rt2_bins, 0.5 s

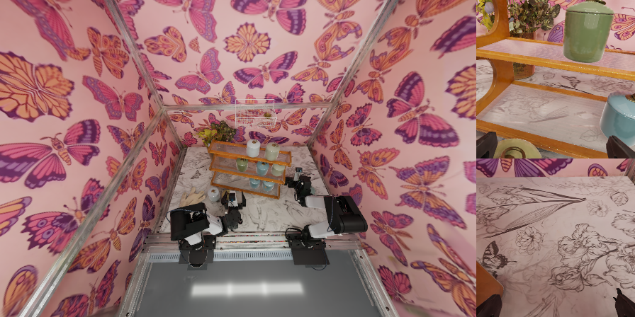R 374 -311 80, 89 -7 -44, -7 -100 2, 94. L 233 99 136, 100 -3 -6, -3 -100 4, 93. Camera -114 70 893, 63 0 -77, -1 -100 -1

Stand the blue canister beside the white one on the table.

0 128 128 128 128 128 128 0 148 76 110 128 136 99 0
